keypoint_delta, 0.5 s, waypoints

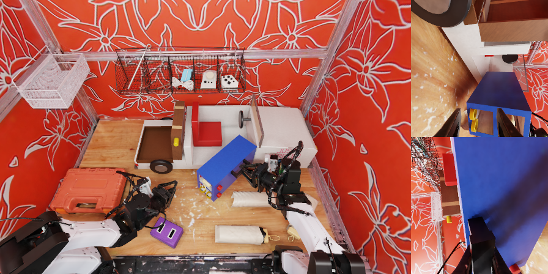R 135 695 429, -73 29 62, 20 96 -20, 21. L -132 756 389, 54 26 80, 23 -96 15, 41. Camera 874, -1 76 65, 100 1 0

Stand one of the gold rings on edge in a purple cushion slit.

R500500500504521496496479504 L551503485525456476550452486
